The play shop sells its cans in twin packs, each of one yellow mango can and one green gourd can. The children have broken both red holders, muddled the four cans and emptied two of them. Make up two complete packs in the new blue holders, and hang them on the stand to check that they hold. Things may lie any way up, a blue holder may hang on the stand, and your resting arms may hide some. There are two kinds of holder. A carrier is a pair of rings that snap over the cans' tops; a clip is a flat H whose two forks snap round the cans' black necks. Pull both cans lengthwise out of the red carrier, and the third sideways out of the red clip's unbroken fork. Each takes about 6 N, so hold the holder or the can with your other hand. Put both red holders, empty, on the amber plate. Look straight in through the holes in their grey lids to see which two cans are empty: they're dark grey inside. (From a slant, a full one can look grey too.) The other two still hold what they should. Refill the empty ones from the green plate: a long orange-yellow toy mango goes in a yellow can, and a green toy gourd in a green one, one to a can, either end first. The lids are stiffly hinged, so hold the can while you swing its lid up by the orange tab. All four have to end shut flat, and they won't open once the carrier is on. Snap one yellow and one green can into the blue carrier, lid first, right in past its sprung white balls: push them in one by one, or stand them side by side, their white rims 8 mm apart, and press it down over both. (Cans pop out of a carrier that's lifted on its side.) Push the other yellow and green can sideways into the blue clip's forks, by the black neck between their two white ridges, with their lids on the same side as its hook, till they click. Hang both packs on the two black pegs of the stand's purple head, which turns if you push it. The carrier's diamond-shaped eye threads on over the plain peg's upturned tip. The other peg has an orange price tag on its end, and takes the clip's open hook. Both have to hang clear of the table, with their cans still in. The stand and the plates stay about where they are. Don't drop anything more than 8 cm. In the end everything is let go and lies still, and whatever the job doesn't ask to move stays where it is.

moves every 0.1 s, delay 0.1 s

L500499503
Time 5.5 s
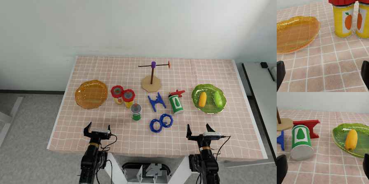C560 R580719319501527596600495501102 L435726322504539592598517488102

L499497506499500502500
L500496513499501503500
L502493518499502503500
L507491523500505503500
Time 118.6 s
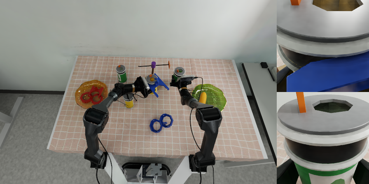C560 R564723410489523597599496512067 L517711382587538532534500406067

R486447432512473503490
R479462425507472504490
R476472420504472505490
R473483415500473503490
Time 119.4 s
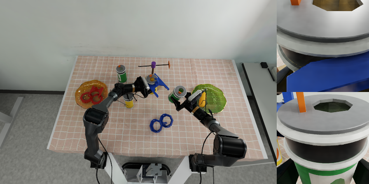C560 R549706361435516575575495566067 L517711382587538532534500406067

R453516480492479486490
R462511503494488490490
R473505516497495494490
R487501515
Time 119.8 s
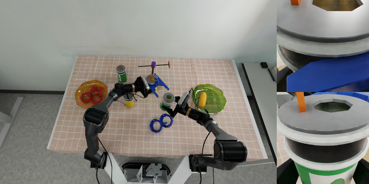C560 R534710353422529555556492583067 L517711382587538532534500406067

R496500510
R500498507499503501490
R501498506499503501490
R502498506
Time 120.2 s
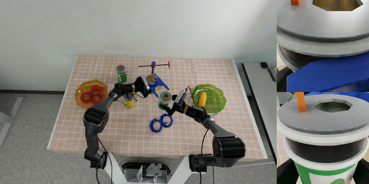C560 R532711355422531554555492583067 L517711382587538532534500406067

R502498505
R501498504
R501498503
R500499502
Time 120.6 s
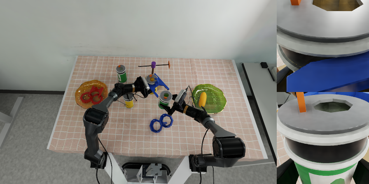C560 R532710356423532556556492582067 L517711382587538532534500406067

hold
hold
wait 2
R499499502
R497498505499500499490
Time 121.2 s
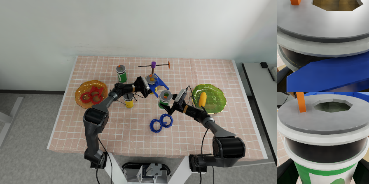C560 R532710356423531556557493582067 L517711382587538532534500406067

R496498506
R495499507
R496501503
R498502501
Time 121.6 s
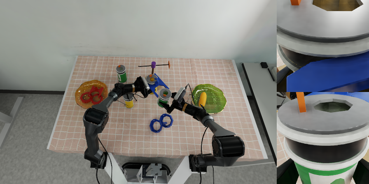C560 R531709359424532556557493582067 L517711382587538532534500406067

hold
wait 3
R497500501
R495499503
R495500503 L503500497500502500490
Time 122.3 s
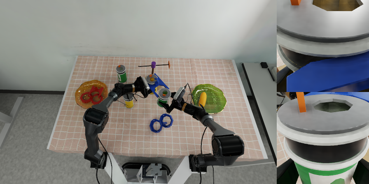C560 R530709359424532556557493582067 L517711382587538532534500406067

R497502504 L506500495501503500490
R497501506 L511499489502506500490
R497499508499502501490 L514499484502508501490
R494497511 L514498485502507500490
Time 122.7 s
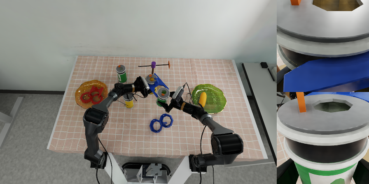C560 R529710360423533555556493582067 L517712382587538532535500406067

R492496514 L513498486502507500490
R491497515 L512498487502506500490
R491498516 L511498488501506500490
R495499511 L511498488501506500490
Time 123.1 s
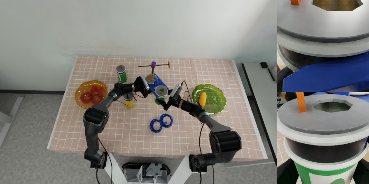C560 R526709364423533555556493582067 L517712382587538532534500406067

R498499506 L510498489501505500490
R500499503500500500490 L506498494501503500490
R500499502 L503498497500502499490
R501499501 L502498498500501499490
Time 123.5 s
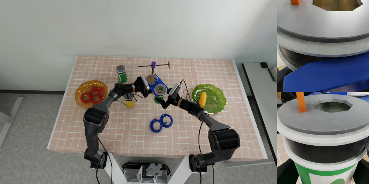C560 R525709366424533555557493582067 L517712382587538532534500406067

L501498499
L501498499
L502498498
L503498497
L503498497
L503498498
L503498498
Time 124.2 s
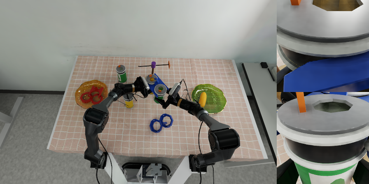C560 R525709366424533555557493582067 L517711382587538532535500406067

L503498498
L502498499
L501498499
hold
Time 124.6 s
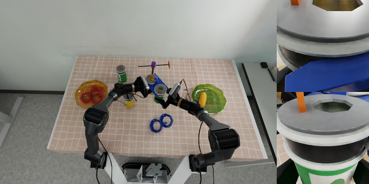C560 R525709366424533555557493582067 L517711382587538531534499406067

hold
L501499499500500500522
L501499499500500500522
L501499499500500500518
R498496499 L499504500
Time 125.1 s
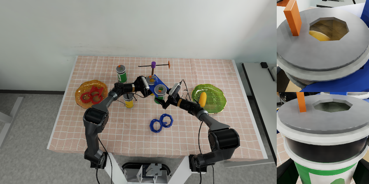C560 R525711366424535555557494582067 L517710382588536531533500406086

R498494499 L499505500
R498494499 L499505500
R498495499 L499505500
R498495499 L489501495
R498495499 L478496491
R499496500 L466494487500498501500
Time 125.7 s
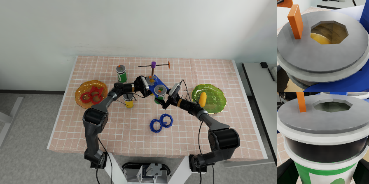C560 R525711366424535555557494582067 L516709381588536531533500406088

R500497500 L458493485502498501500
R500498500 L446497484506494501500
L438500483510492501500
R499500506501503503490 L433509480510490501500
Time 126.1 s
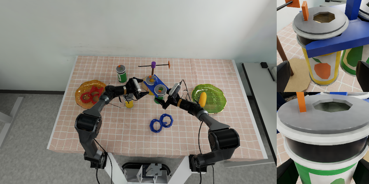C560 R525710366424534555557494582067 L503706376586535536537504407088

R498501513501506506490 L431515478510490500500
R501508524501512509490 L435528477505492500500
R504517531500516510490 L441538477501494500500
R512528535499521507490 L456552485496497501500
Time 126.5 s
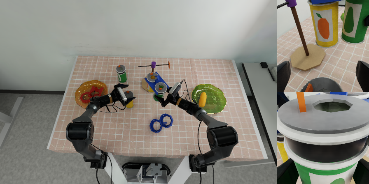C560 R525710371427527563564496577067 L480711370582532548546512412088

R519533537499524505490 L469564493493499502500
R526539534498525501490 L480572497490501502500
R530541531498526498490 L486574497490501501500
R525531530498520497490 L490560496491501500500
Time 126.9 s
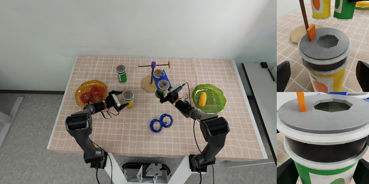C560 R531720381443525578581501559067 L471727368581536547547508412088

R517520532499514497490 L492548495493501499500
R505505531500506498490 L495528496495500499500
R497495531 L496514497
R495494519 L497506499
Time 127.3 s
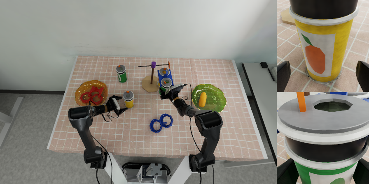C560 R539729391461529587591500541067 L469744366581541542546502411088

R497498509 L497505499
R499502502 L497505499
R499503501 L497505498
R498502501 L497504499
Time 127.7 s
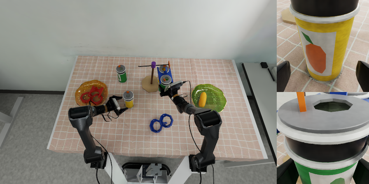C560 R538727396461529588591499540067 L469745366581541543546502411088

R498501501 L498502499
hold
hold
hold
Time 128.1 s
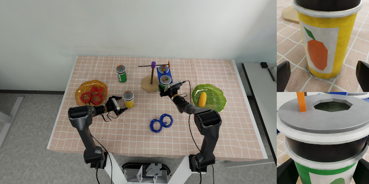C560 R538727396460529587591499542067 L468745366581540543547500412088

hold
hold
R500498505501501500490 L509504503500501500510
R499497510 L517508507500501500510
R499496513502501500490 L521510511501501500506
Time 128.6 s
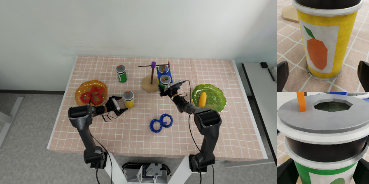C560 R537727397460529587591499542067 L469746366581540542546500411094

R499496514 L521509515
R500497515 L519508516
R500498516 L518507516
R499499516 L512505512
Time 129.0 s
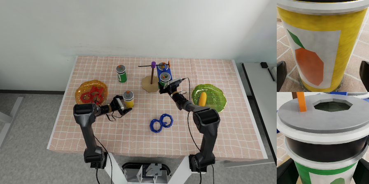C560 R537726401461527588591498541067 L475749368582540541545499411098

R498499515 L506502509
R498503511 L502500506
R499507508 L502500505
R499511504 L502500505
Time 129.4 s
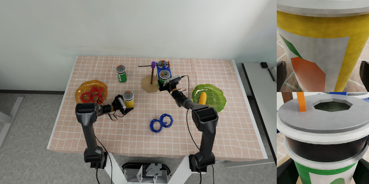C560 R537727406461528588591498541067 L478750370582540542546499411098

R500513502 L502500505
R500507501 L501500504
R500502501 L501500502
R500502500
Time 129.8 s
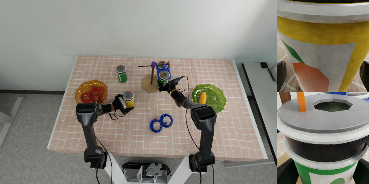C560 R537730407461528588591499541067 L478750371581540542546500411098

R500502499
R501502499
R500502499
R500502499
R500502499
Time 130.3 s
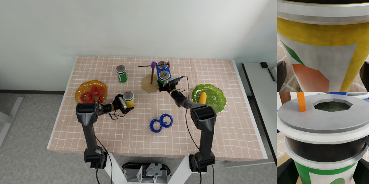C560 R537730407461527588591499541067 L478751371581540542546501411098

R500502499
R500502499
R500502499
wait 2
R500501499500501500522 L500500500500500500460
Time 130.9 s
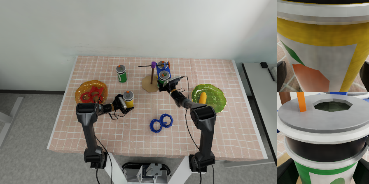C560 R537730407461527588591498541067 L478751371581540542546501411098

R500501499500501500522 L499500500500500500460
R499502499500500500517 L499500500500500500460
R500509498497500499500 L499500500500500500460
R501511498496500499500 L500500500500500500460
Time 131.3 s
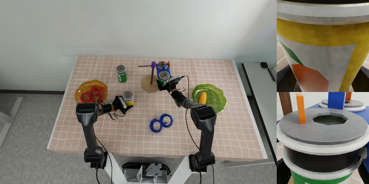C560 R537727408461523589591497541087 L478751371581540542546501411067

R500511498496500499500 L500500500500500500460
R500510498496500499500
R500509498496500499500
R501507499
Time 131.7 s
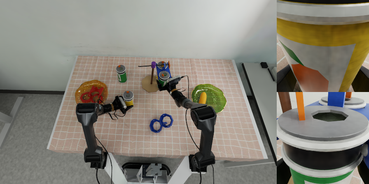C560 R537728408461524589591497541087 L478751371581540542546501411067

R500505499
R500503499
hold
hold
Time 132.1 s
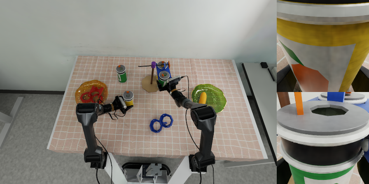C560 R537729408461526589591498541087 L478751371581540542546501411067

hold
hold
hold
hold
hold
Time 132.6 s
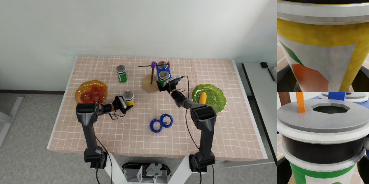C560 R537730408461526588591498541087 L478751371581540542546501411067

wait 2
R504498490
R508496480
R508491467497499501500
R506482461496498503500
R494480454487497504500
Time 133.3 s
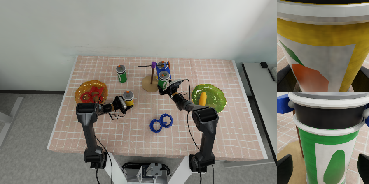C560 R538731399461531586591499542087 L478751371581540542546501411067

R484483449479497505500
R466482457475499503500
R451480467476499502500
R444473476481502499500
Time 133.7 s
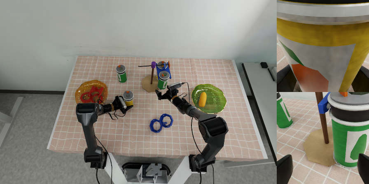C560 R533726386456545578590512543087 L478751371581540542546501411067

R443465480485504497500
R444461477489505494500 L506491502502498502490
R447459473491508493500 L512481505503497504490
R457456470494510493500 L525476506506494507490
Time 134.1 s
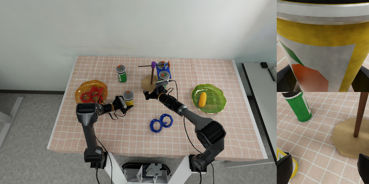C560 R510717377460563567591518538087 L479750372580541543547502412067

R464455468497511493500 L534472505508491508490
R476464471498510495500 L532476501506491506490
R485472477499509497500 L525480499505492505490
R494485487499506498500 L513486498503495502490
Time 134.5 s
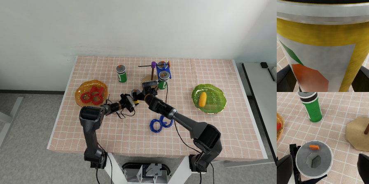C560 R496703367470567568595513529087 L489744373572545552552513416067

R500493496499504498500 L505491499502497501490
R502496501 L502493498
R501497502 L502493497
R500497501 L502492497
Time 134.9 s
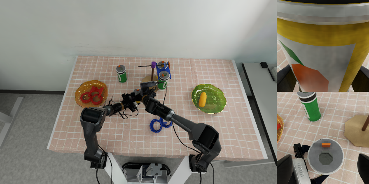C560 R495701365474569568596512525087 L491743373569547555555516418067

R500497501 L502492497
R500497501 L502494498
R500498501 L502496499
L501497500
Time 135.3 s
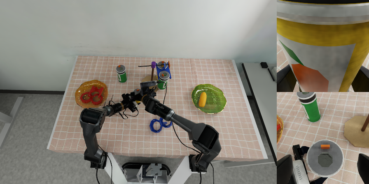C560 R495700365475569568596512524087 L491742373569546555555516418067

L501498500
hold
hold
hold
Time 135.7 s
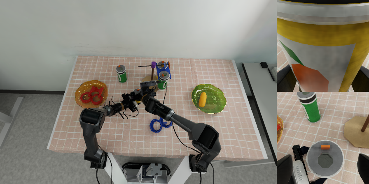C560 R495700365475568568596511524087 L491741373569546555555516418067

hold
hold
R500500499500500501460
R500500500500500501460
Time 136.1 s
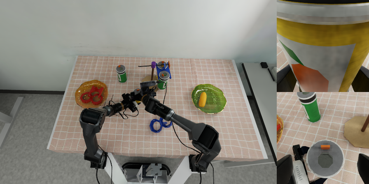C560 R495700365475569568596511524080 L491741373570546555555516418067

R500500500500500500464
R500500499500500500483
R500500500500500500494
hold
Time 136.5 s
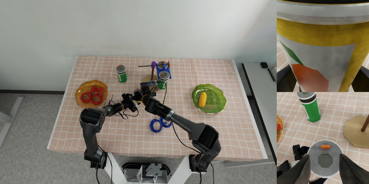C560 R495700365475569568596511524037 L491741373570546555555516418067

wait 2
R497506506501500501500
R494512512
R492516517
R493517520502501501500
R493513521
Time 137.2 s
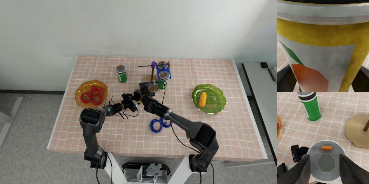C560 R494705367475569568596511524037 L491741373570546555555516418067

R493510520
R495504515
R497500510
R498496506
